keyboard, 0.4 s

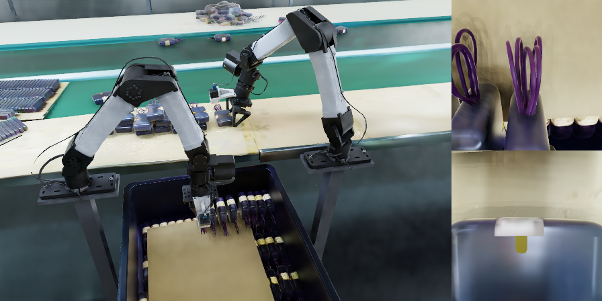R 27 683 1126, -32 95 -8, -21 1 98, 94. L -77 830 797, -3 100 5, -99 -2 -17, 25. Camera 697, 0 60 80, 100 0 0

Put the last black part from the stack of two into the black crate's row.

R> d10 r27 e3 L> x11
